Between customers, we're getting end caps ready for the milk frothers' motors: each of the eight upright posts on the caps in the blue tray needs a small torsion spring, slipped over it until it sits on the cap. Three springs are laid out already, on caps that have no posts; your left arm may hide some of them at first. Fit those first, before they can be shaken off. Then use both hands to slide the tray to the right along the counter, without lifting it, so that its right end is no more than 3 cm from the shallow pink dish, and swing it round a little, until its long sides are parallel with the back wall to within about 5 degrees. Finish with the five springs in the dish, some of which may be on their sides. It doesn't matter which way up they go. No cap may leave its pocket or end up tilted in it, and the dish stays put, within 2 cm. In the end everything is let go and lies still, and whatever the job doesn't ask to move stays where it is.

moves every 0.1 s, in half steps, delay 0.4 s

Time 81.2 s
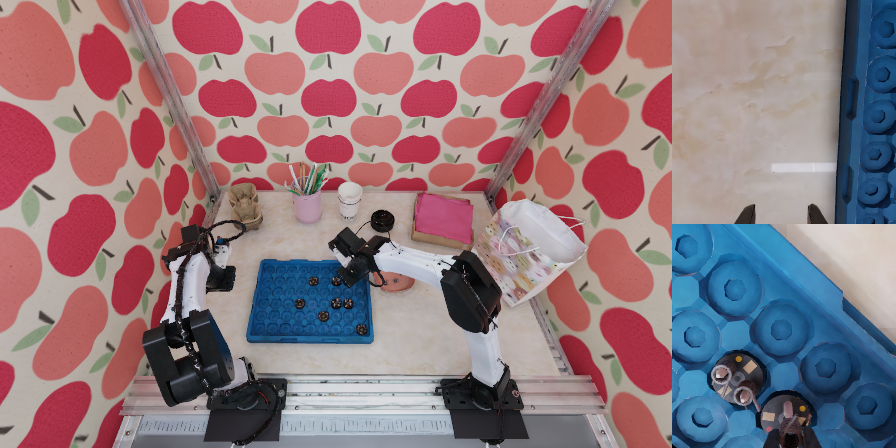C551 R515709369480595524576499566010 L426692350500597523600500499025

R496492502
R498496500
hold
R504502498
R502502498
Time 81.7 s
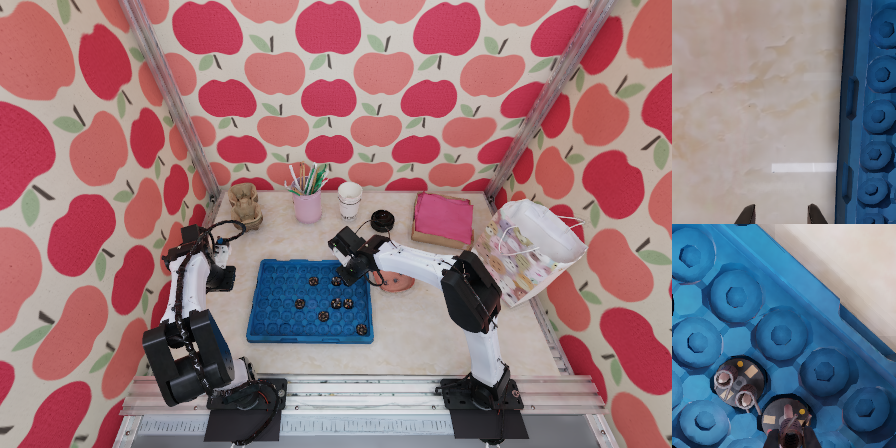C551 R515708369480595525576499565010 L426692350500597523600500499025

hold
hold
hold
R500500500
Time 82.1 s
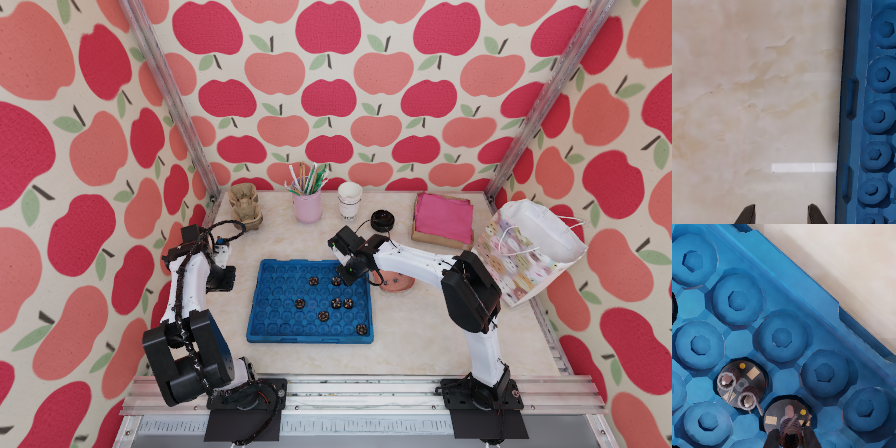C551 R514708369480595525576499565010 L426692350500597523600500499025

R500502500
R500504500
R500506500
R500506500
R500508500
R500510500
R500510500
R500512500
R500512500
R500512500
R500512498
R502512498
R502512498
R504512498
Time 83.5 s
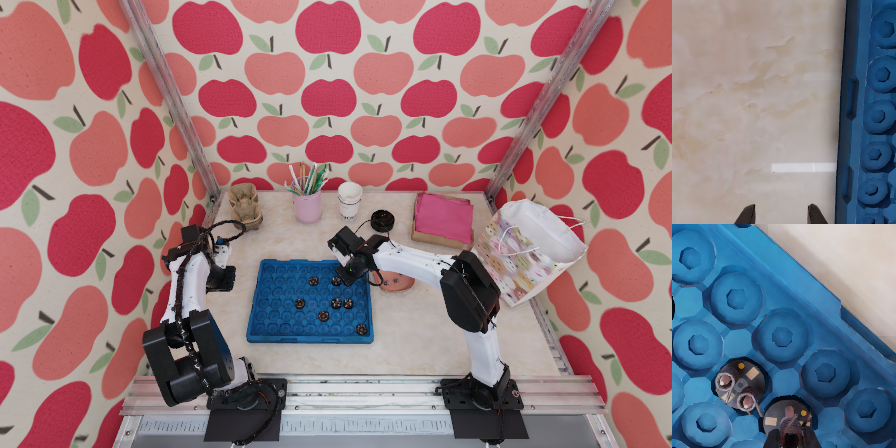C551 R514708369480595525576499564010 L426692350500597523600500499025

R502508498
hold
hold
hold
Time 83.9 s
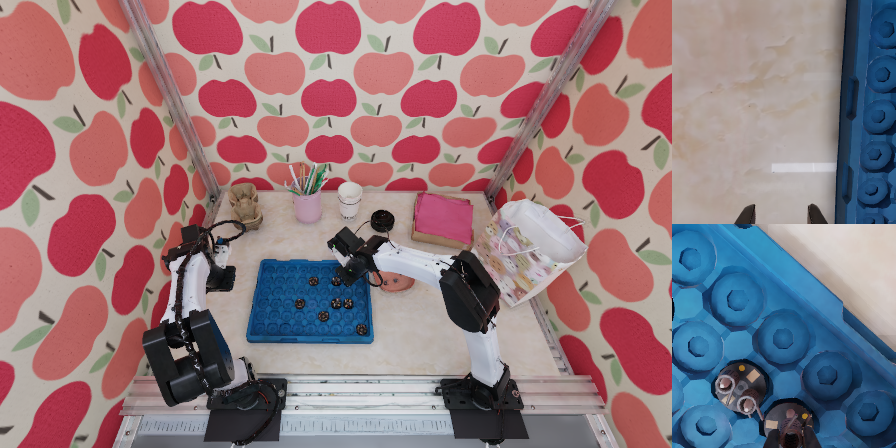C551 R514710369480595525576499565010 L426692350500597523600500499025

hold
hold
R502504500
R502506498
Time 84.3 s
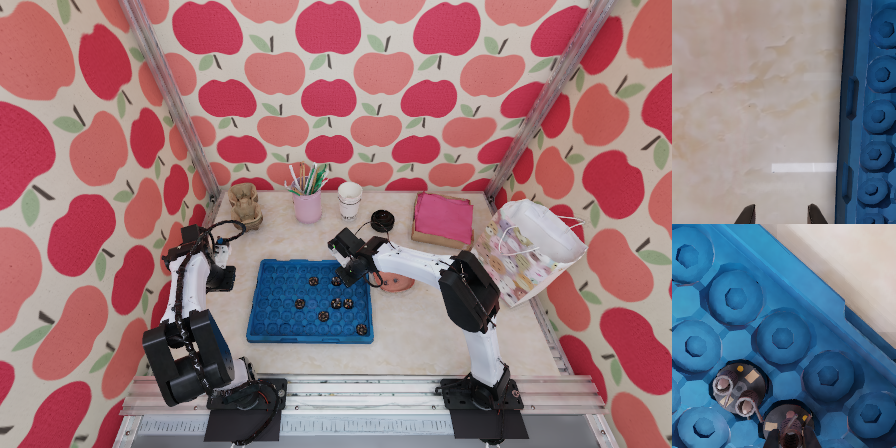C551 R514710369480595525576499565010 L426692350500597523600500499025

R502510498
R500510500
R500510502
R498510502
R498510500
R498510502
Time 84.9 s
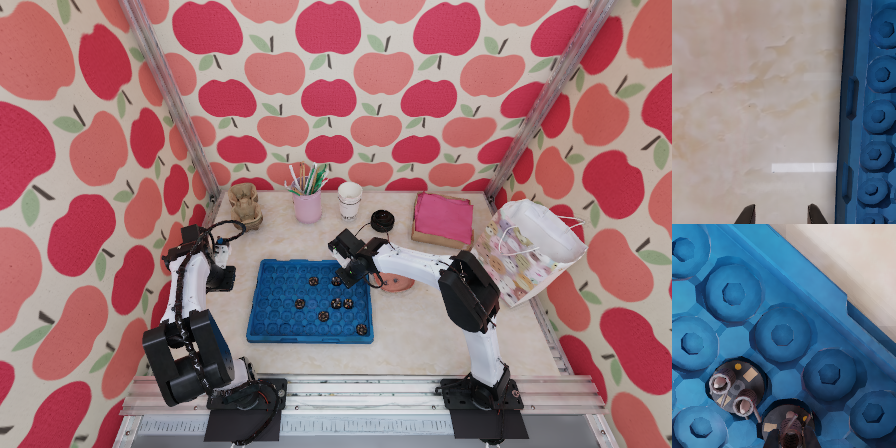C551 R515711369480595525576499565010 L426692350500597523600500499025

R500506502500500500508
R500502500500500500508
R500500500500500500506
hold
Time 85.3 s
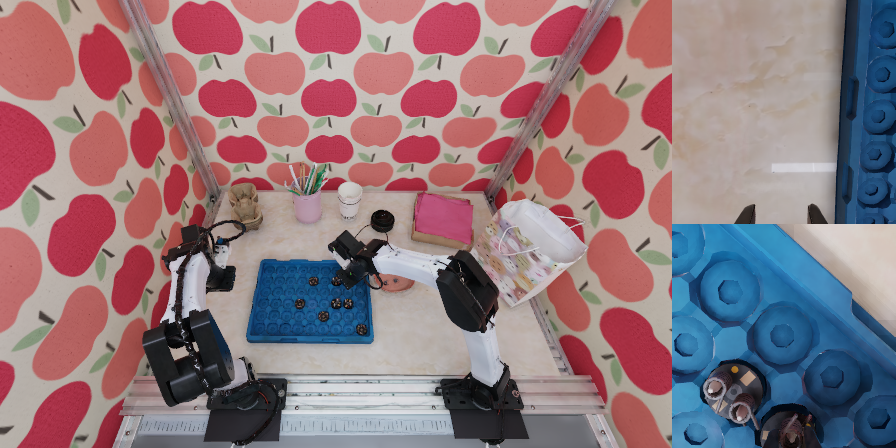C551 R515713369480595525576499565010 L426692350500597523600500499025

hold
hold
R500492500
R500482500
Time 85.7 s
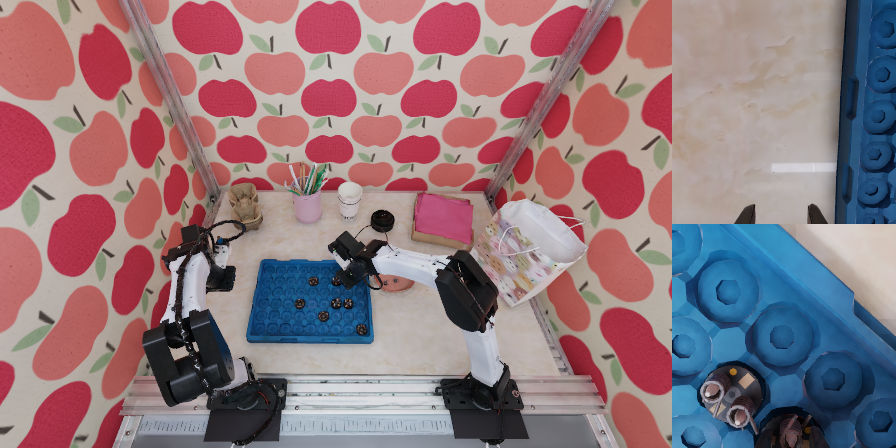C551 R515713369480595525576499565017 L426692350500597523600500499025

R500456500
R500430500
R516430502490508497515
R532438502481516492515
R564454498472522487508
R592470495464526482500
R583490490468522484500
R587498485466520484500
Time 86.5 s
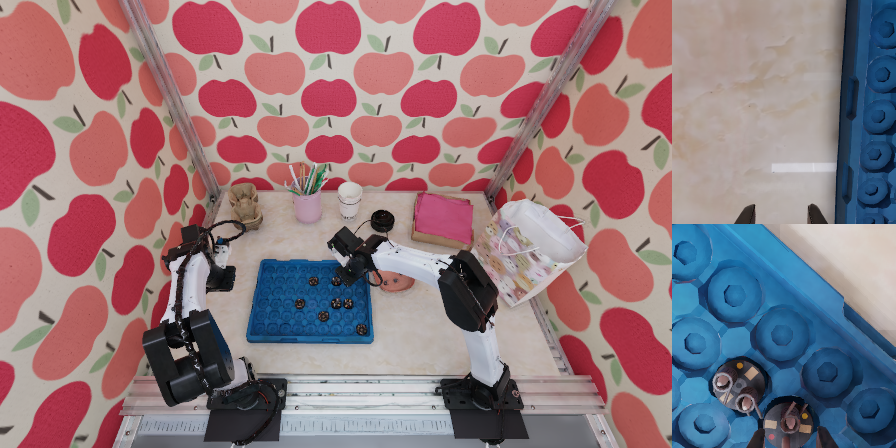C551 R515707369482596523577499563031 L426692350500597523600500499025

R584498482464520484500
R563492484470516487500
R571494487470518487500
R581498486468520486500
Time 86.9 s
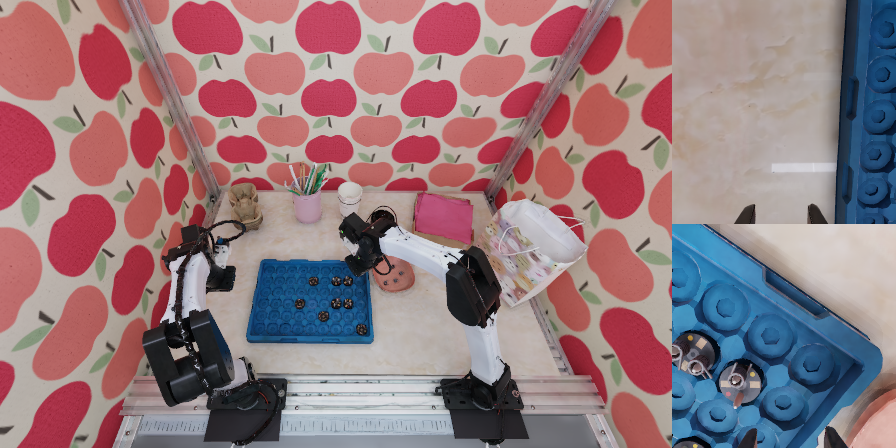C551 R525704371490598514584500554032 L426692350500597523600500499025

R569498486473516489500
R573496487470518487500
R569492486471516489500
R563490484471516489500
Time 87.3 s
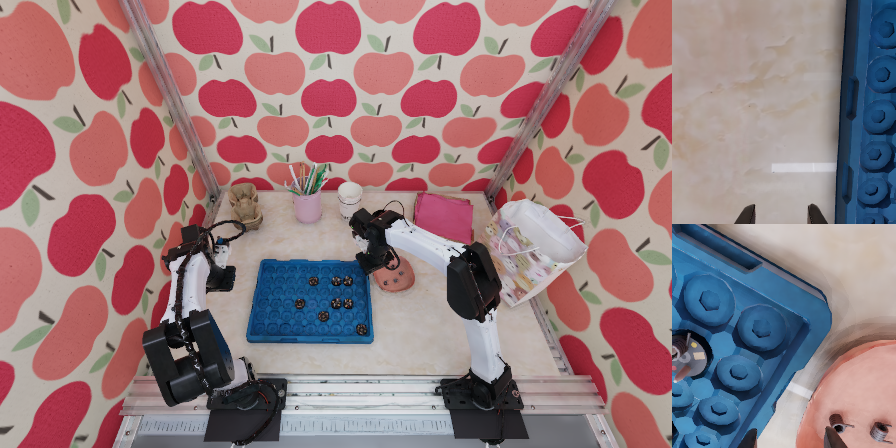C551 R535704371498600503589501546032 L426692350500597523600500499025

R558498483469518490500
R548502480469516490500
R540504477471514489500
R533502476473512491500
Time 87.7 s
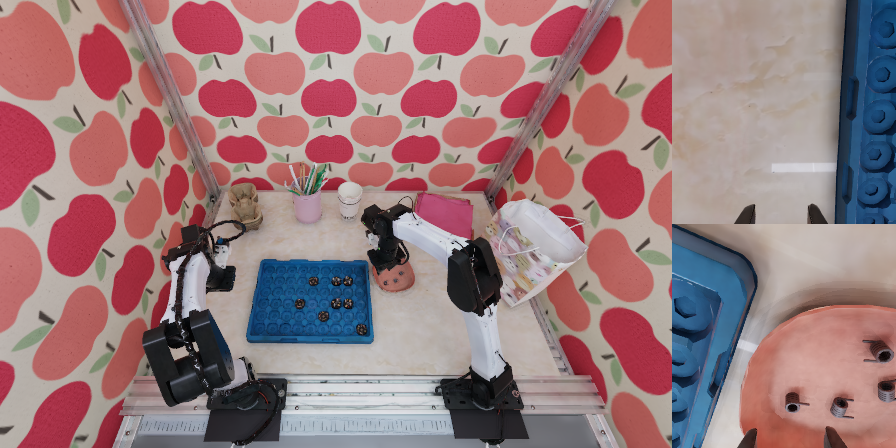C551 R547706372504600491593500537032 L426692350500597523600500499025

R526500479479510494500
R520500481484508498500
R516500484488506499500
R514504484490504499500
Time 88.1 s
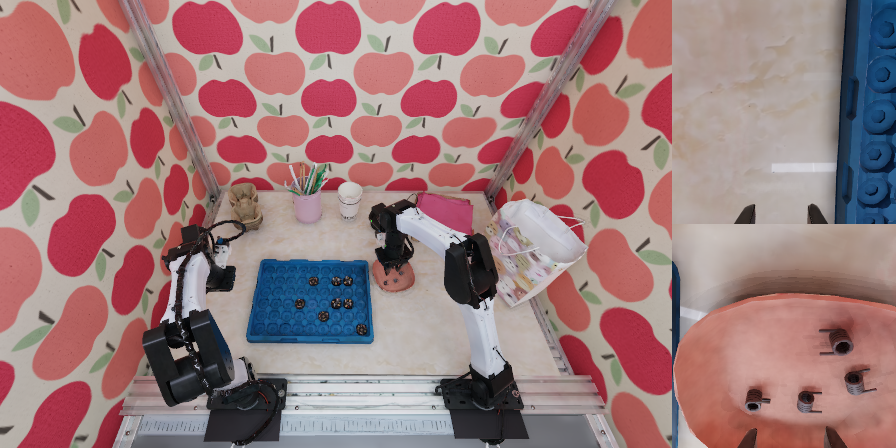C551 R552709372508598481595498531032 L426692350500597523600500499025

R514508484490504499500
R514508484490502499500
R512502484490502499500
R512498486490502499500
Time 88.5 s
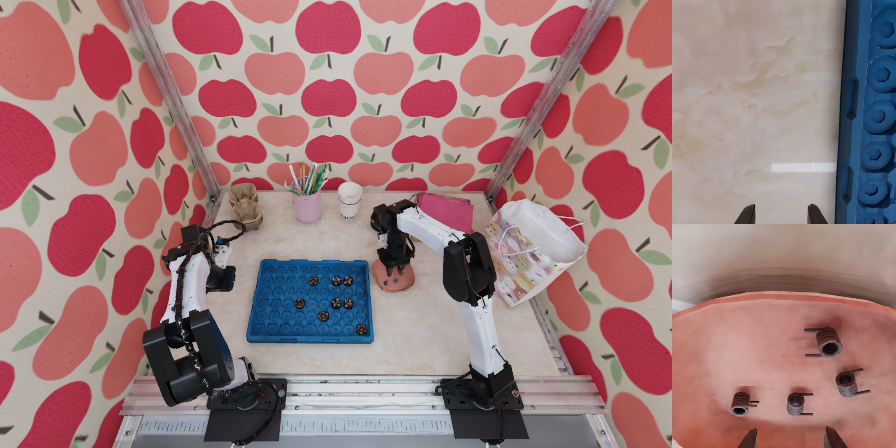C551 R554710372508597479596498529032 L426692350500597523600500499025

R512498484490502499500
R512498484490502499500
R512498484490502499500
R510498485490502497500
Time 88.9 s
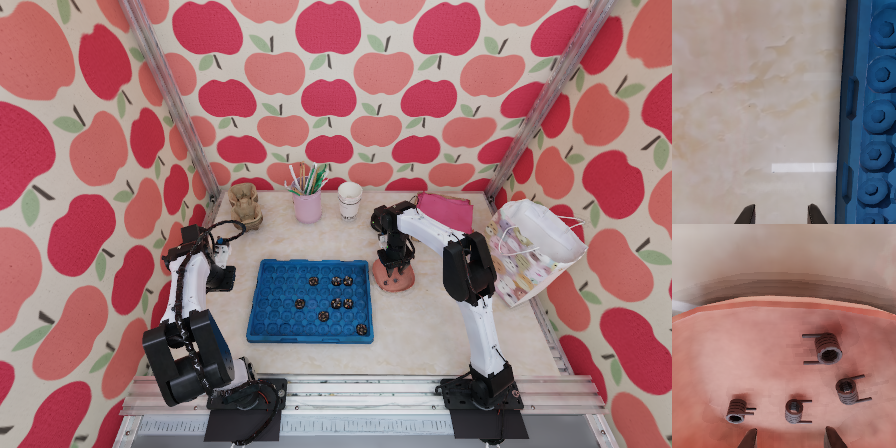C551 R554711372508597479596498529032 L426692350500597523600500499025

R508498483490502497500
R505498487492500499500
R501496494
R500494500
R498496502
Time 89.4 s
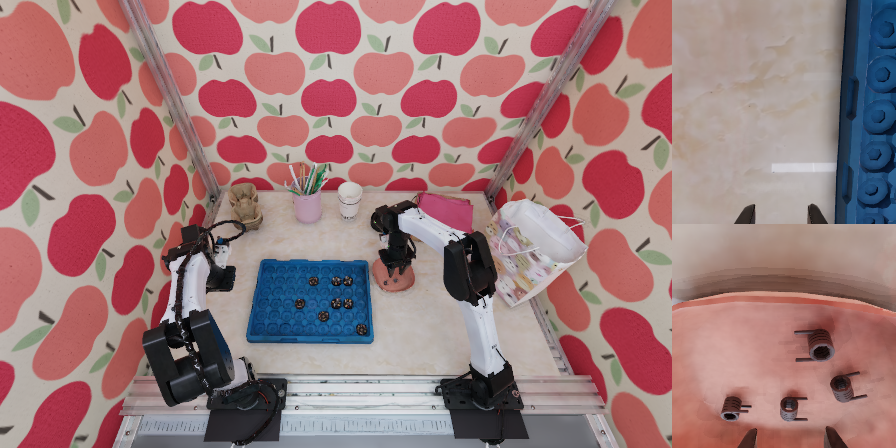C551 R555711371508597476596499527032 L426692350500597523600500499025

R498496504
R497496504
R497496504
R498496504
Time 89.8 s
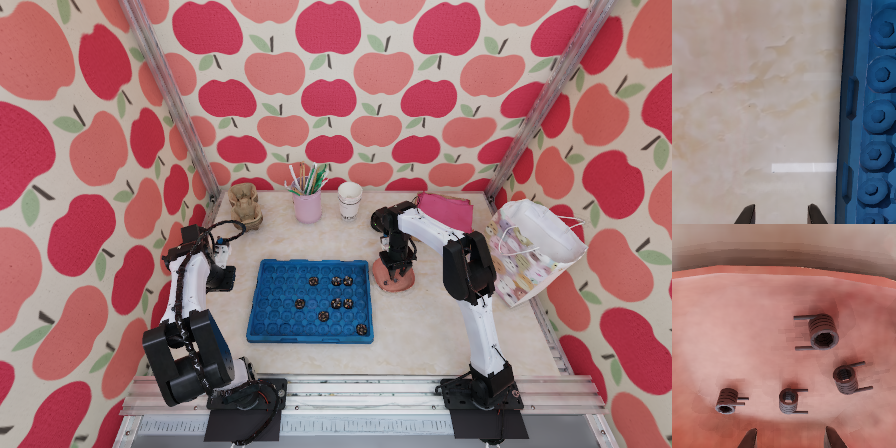C551 R556711369509596473596499527032 L426692350500597523600500499025

R498498504
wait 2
R502510498
R505522493
R505532493
R505536495
R500528504
R500526504
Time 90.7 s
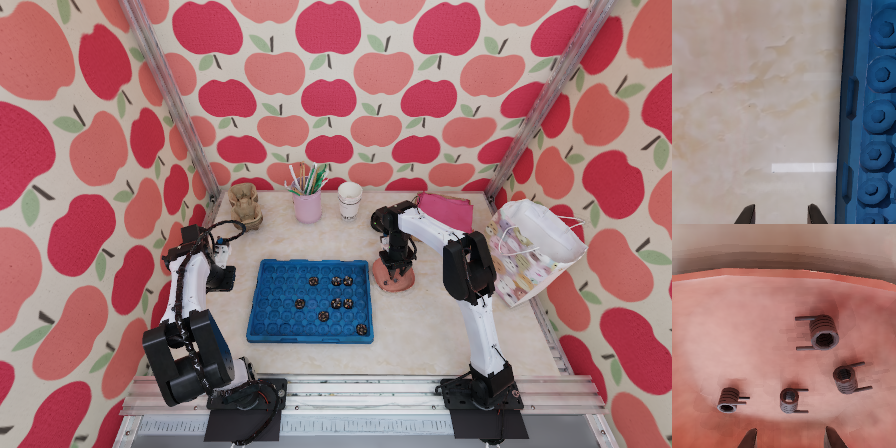C551 R555711370508596473596499527032 L426692350500597523600500499025

R500520502
R502516500
R502512500
R504512498
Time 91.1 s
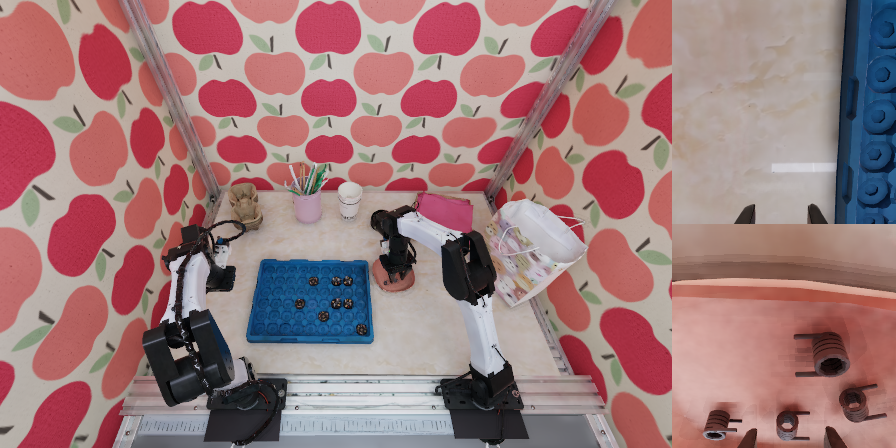C551 R556716369508596473596499528032 L426692350500597523600500499025

R503510496
R503510496
R503508496500500498479
R502506498500500498479
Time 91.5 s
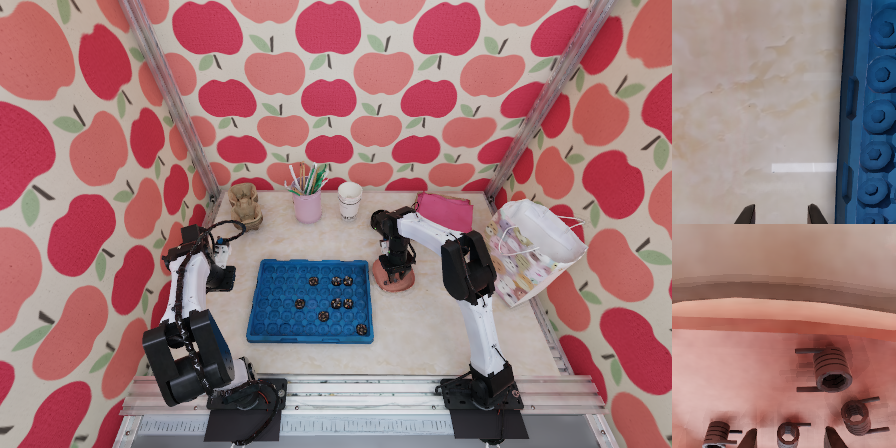C551 R556716369508596474596500528032 L426692350500597523600500499025

R500506498500500500488
R498506496500500500495
R496506497500500500495
R498506496500500500495
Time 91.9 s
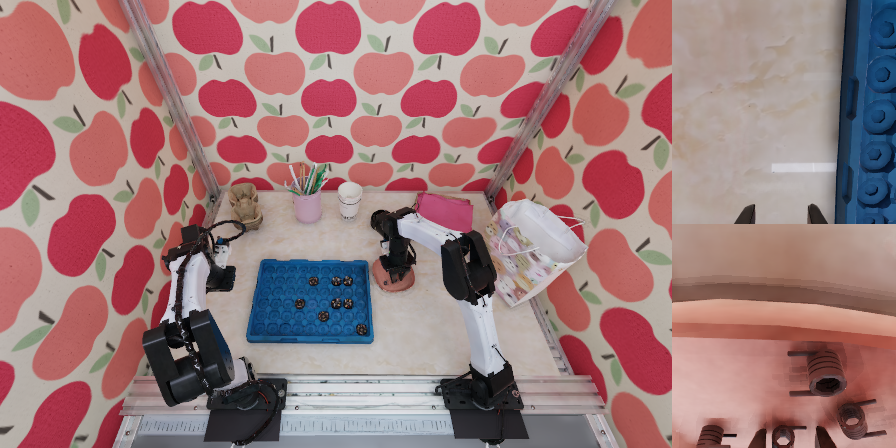C551 R557717369509596474596499527016 L426692350500597523600500499025

R498496498500500500505
R498488498
R498450498
R498412498
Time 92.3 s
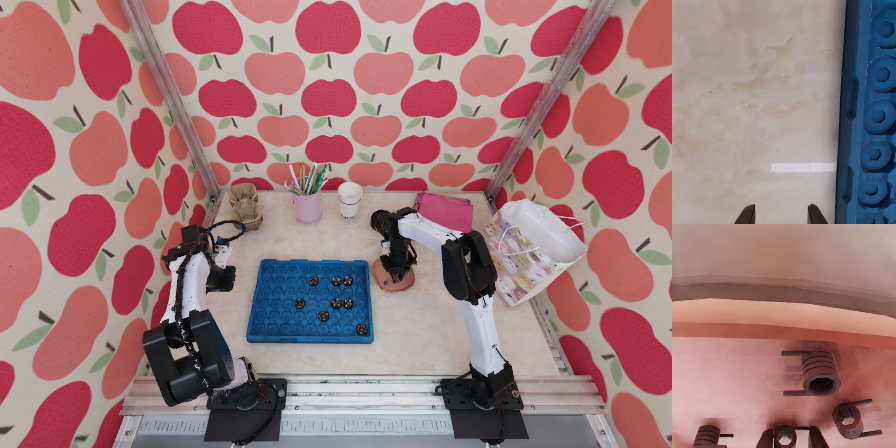C551 R557717369509596474596499527016 L426692350500597523600500499025

R489410493516504502500
R480420488533506506500
R468442472545508507500
R449452478558508509500
R437458492568512512500
R434462502570514514500
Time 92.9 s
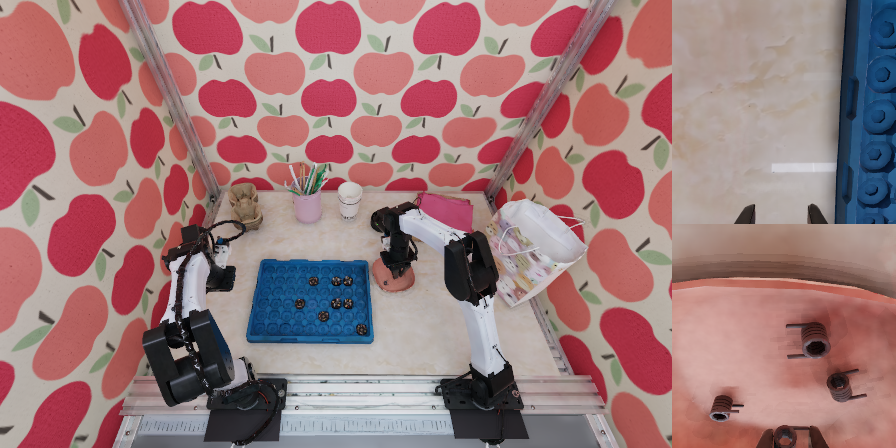C551 R556711369508597476596499527016 L426692350500597523600500499025

R435462510572518513500
R433458514574520515500
R431458514575520517500
R433456512575520519500
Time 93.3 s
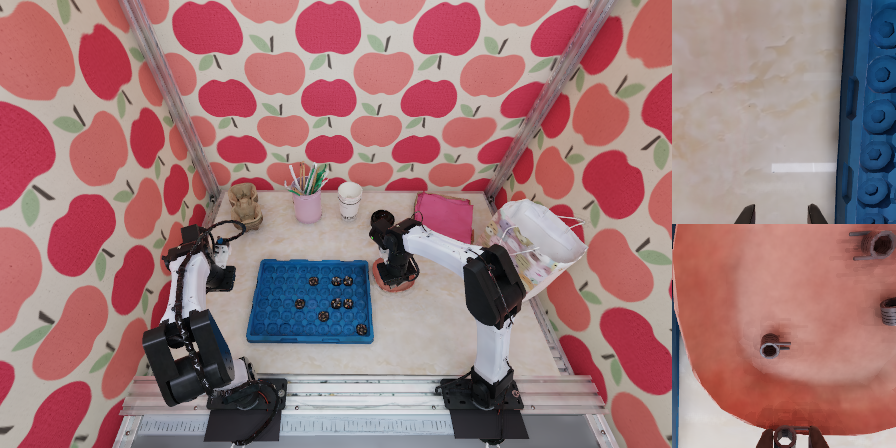C551 R550708358506600498596495527016 L426692350500597523600500499026

R433454514577522521500
R431450514577522523500
R431450514578524525500
R431446514578524527500
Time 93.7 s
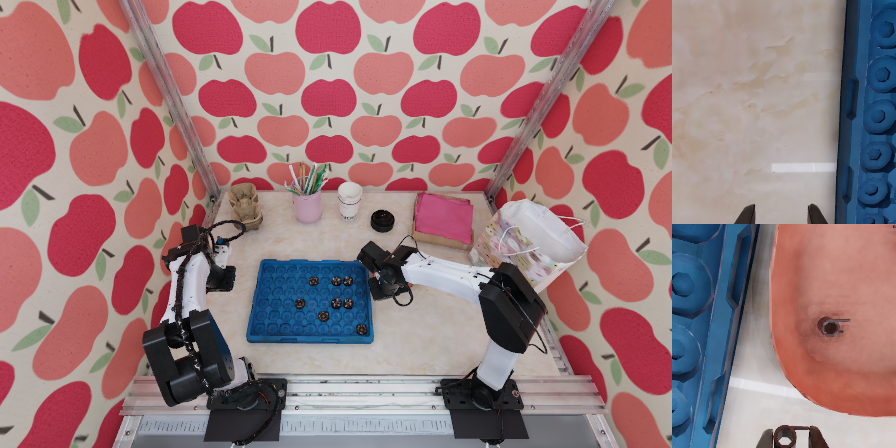C551 R543708353504598522597491524016 L426692350500597523600500499026

R433446512578524529500
R433448510578524529500
R434456508576524527500
R444464507569524524500
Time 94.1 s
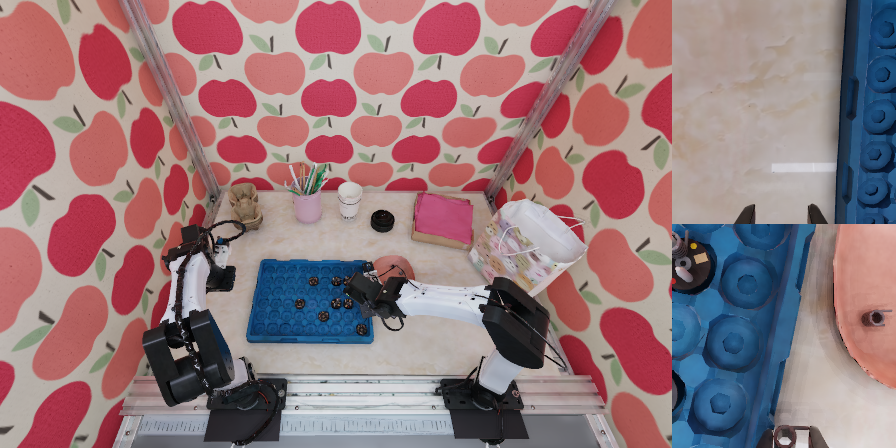C551 R533709347501586551597487519016 L426692350500597523600500499026

R457464509559522523500
R465458510559520523500
R469456512559518523500
R475460509555516522500
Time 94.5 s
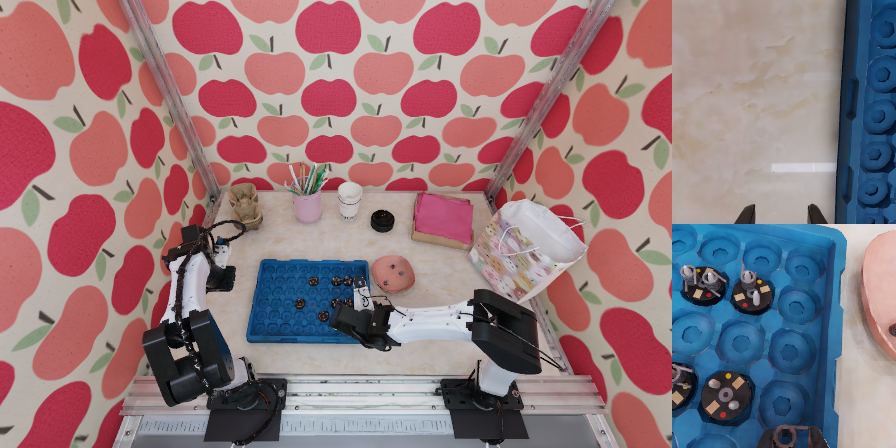C551 R525708344498570572598489514016 L426692350500597523600500499026

R483466508541514519500
R487468510530512518500
R489474509522512517500
R491482505520510514500
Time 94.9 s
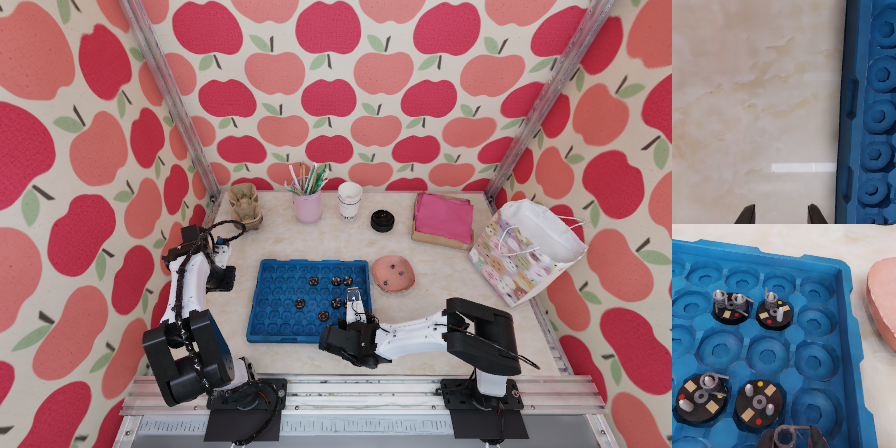C551 R520708343498553585599490508016 L426692350500597523600500499026

R492488503518508512500
R490482503516506512500
R491476505516506512500
R491472505515506510500
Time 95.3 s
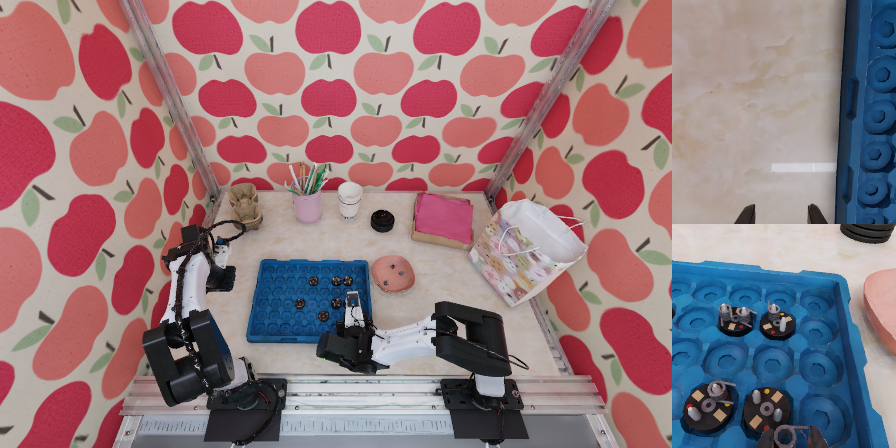C551 R519709343499545589600493504016 L426692350500597523600500499026

R491472505515506510500
R493474505515506508500
R493474505513506508500
R493476505513506508500
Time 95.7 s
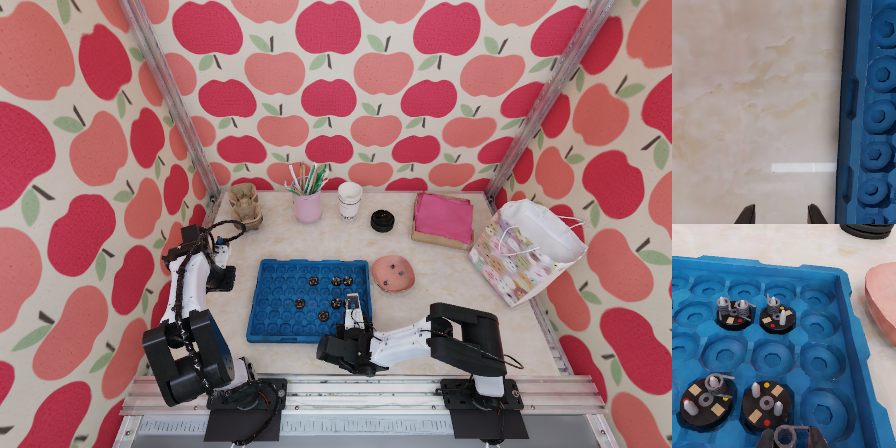C551 R519710343499544590600494504016 L426692350500597523600500499026

R493480505509504507500
R493484505507504505500
R492488503
R494494501
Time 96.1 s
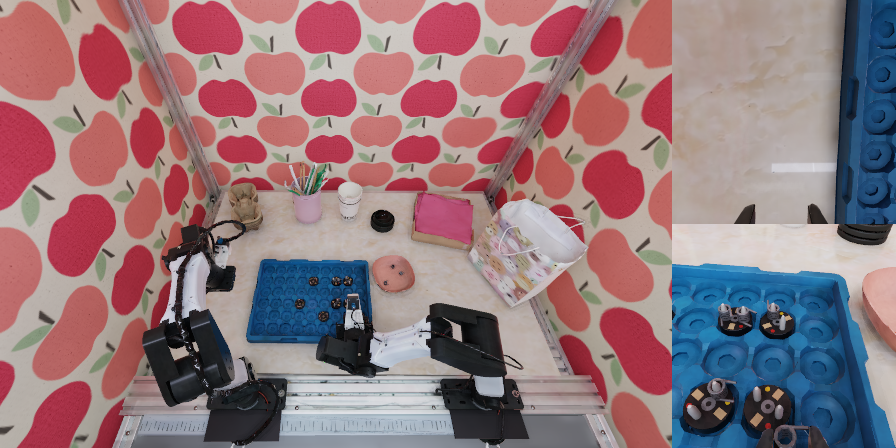C551 R519709343499542591600495503016 L426692350500597523600500499026

hold
R504504498
R504504500
R504504500
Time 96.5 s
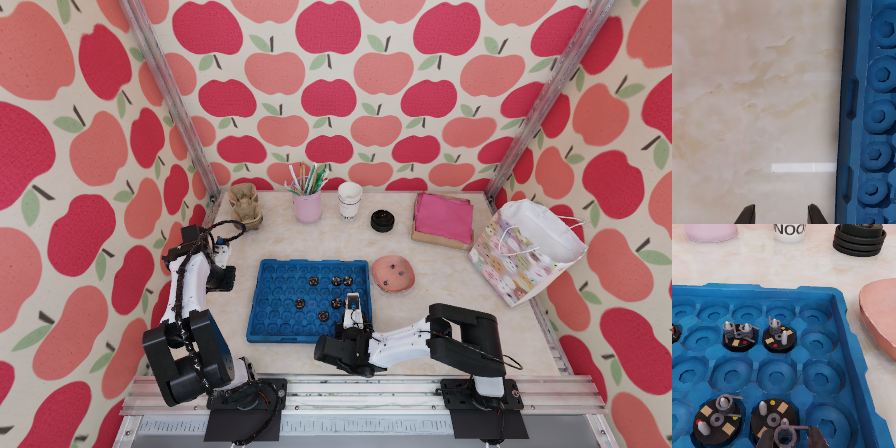C551 R518706344500538593600498501016 L426692350500597523600500499026

R502504500
hold
hold
hold
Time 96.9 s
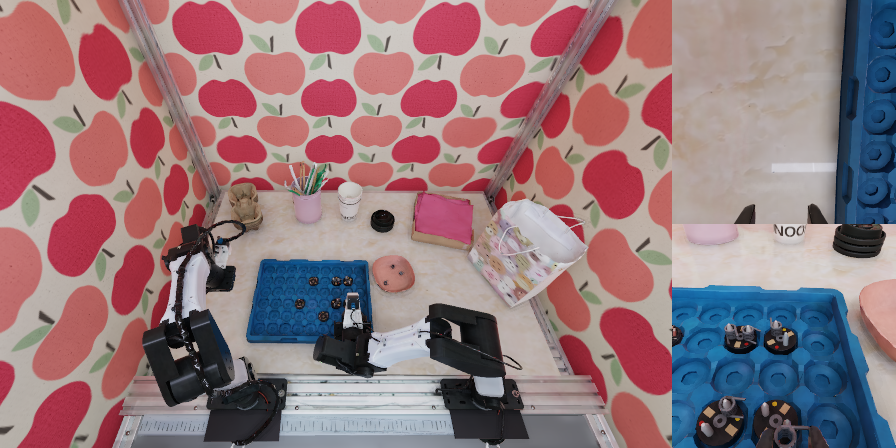C551 R518706344500538593600498501016 L426692350500597523600500499026

R501502508
R502504514
R500504518
R500504518
R502506520
R502508520
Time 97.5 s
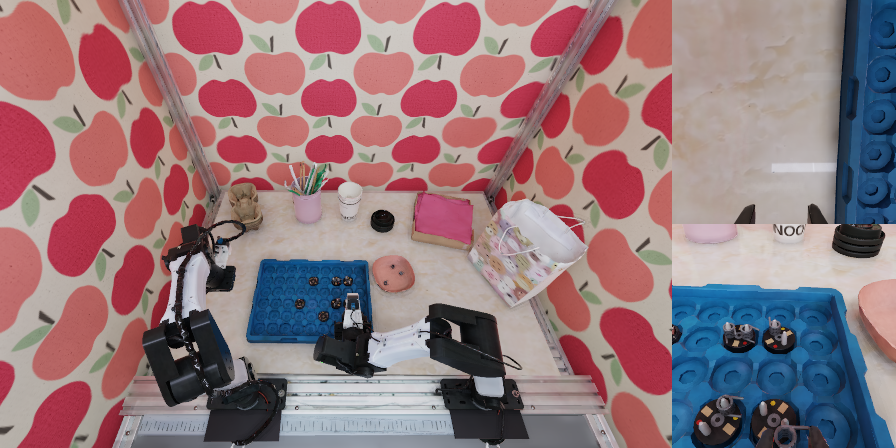C551 R518706344500538593600498501016 L426692350500597523600500499026

R504510516
R503512510
R502514504
R500516502
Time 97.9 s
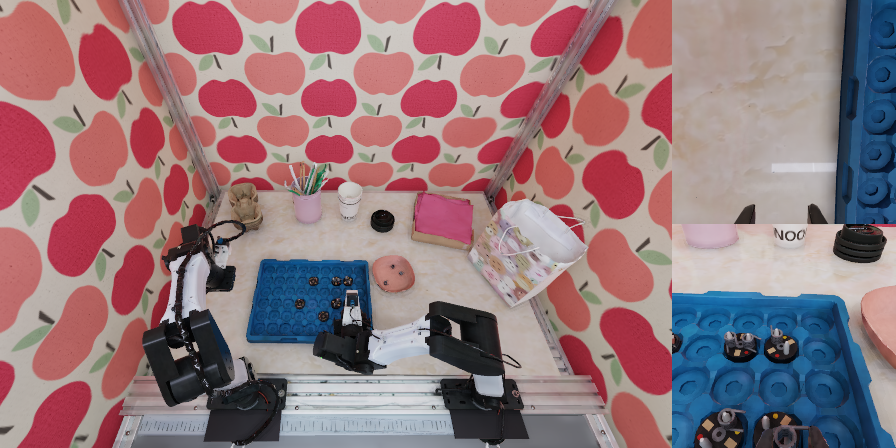C551 R517705346500537593600498500016 L426692350500597523600500499026

R502516502
R502514502
R502512502
R502512502
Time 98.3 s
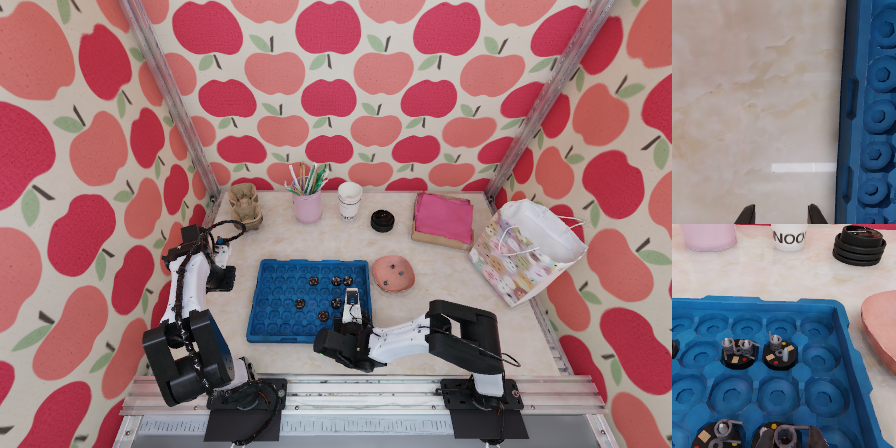C551 R518705347501536593600498500016 L426692350500597523600500499026

R502512502
R502510502
R502506502
hold
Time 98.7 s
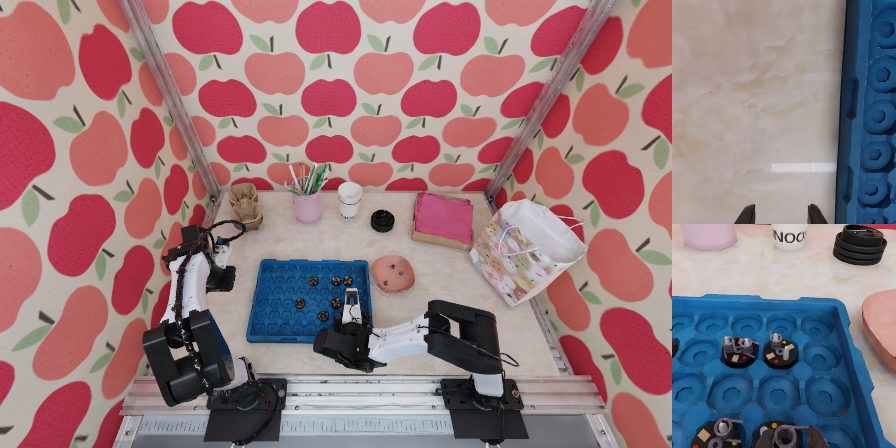C551 R518706347500537593600497501016 L426692350500597523600500499026

hold
hold
hold
hold
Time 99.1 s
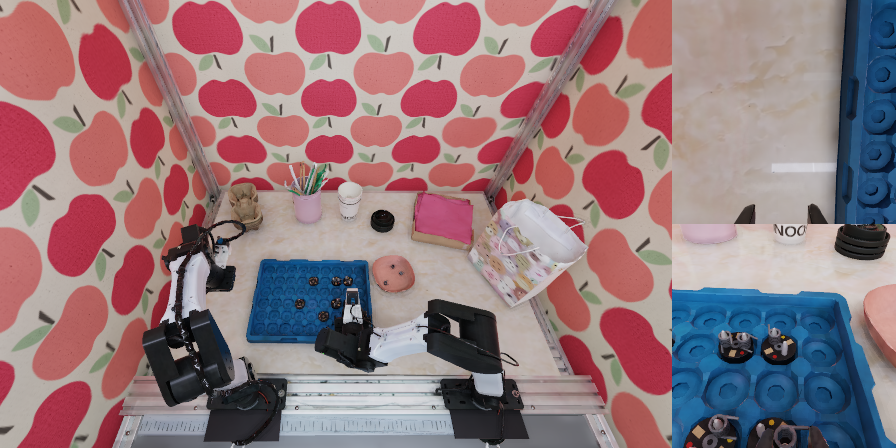C551 R518708347500538592600497501016 L426692350500597523600500499026

R500500500
R500504500
R500504500
R502506502
R502508500
R502510500
R500510500
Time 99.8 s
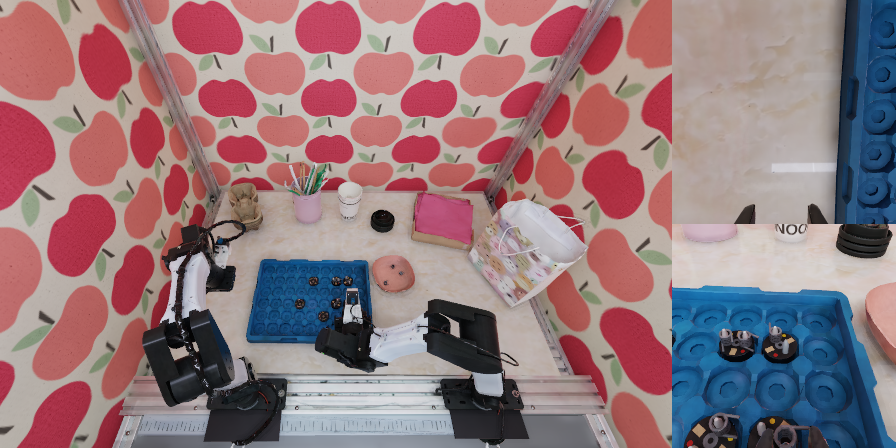C551 R518708347499538592600498502016 L426692350500597523600500499026

R500510500
R500510500
R502508500
R502506500
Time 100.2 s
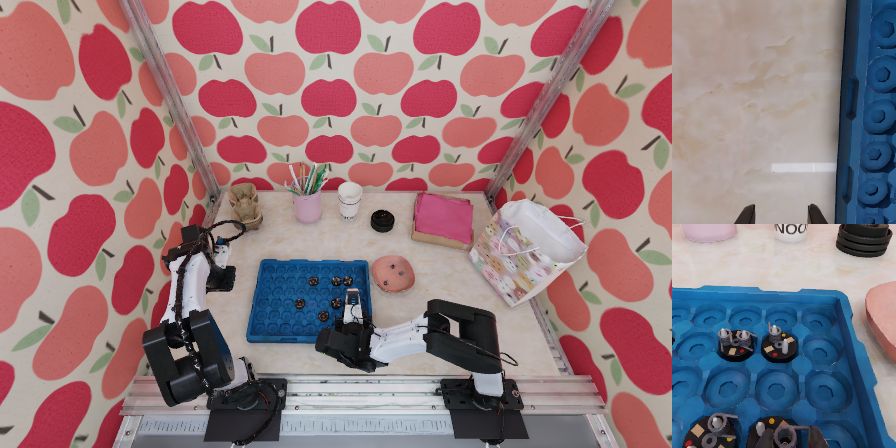C551 R518708347499538592600498502016 L426692350500597523600500499026

R502506500
R500504500
R500504500
hold
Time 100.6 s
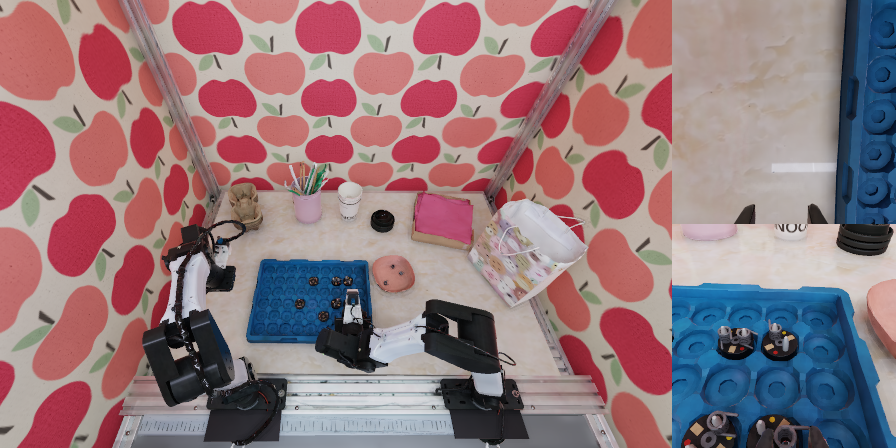C551 R518709347499538592600498502016 L426692350500597523600500499026

hold
hold
hold
R500504502
R500508502
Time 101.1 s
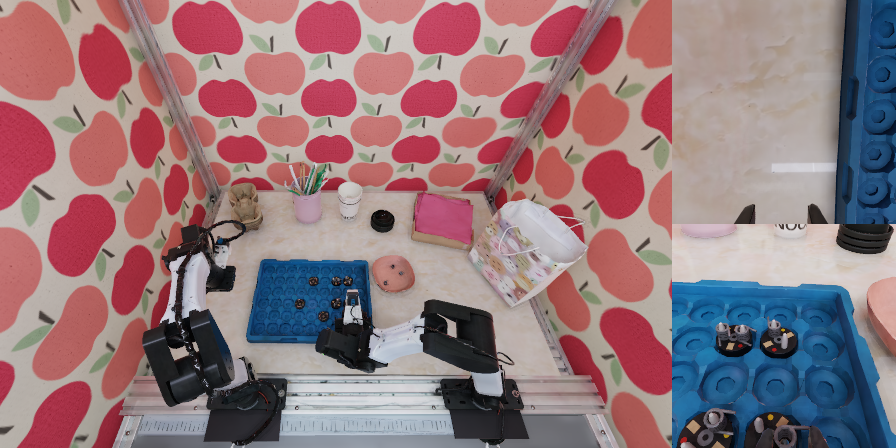C551 R518709347500538592600498502016 L426692350500597523600500499026

R500512502
R500512500
R502510500
R502504500
R502502500500500502514
R500500500500500502510
R500500500500500500506
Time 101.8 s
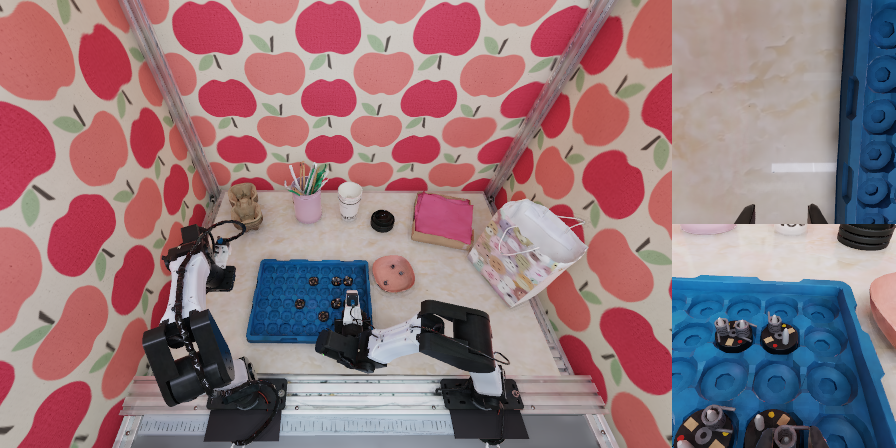C551 R518711347500538592600497501016 L426692350500597523600500499026

hold
hold
hold
hold
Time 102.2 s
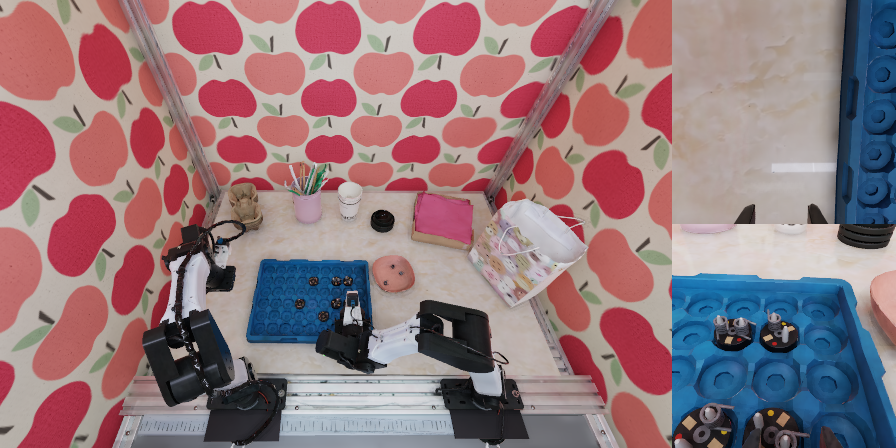C551 R518712347499538592600498501026 L426692350500597523600500499026

R502490500
R500482500
R500462500
R500440500
R509440511490490499500
R513442523478482499500
R531456541469476496500
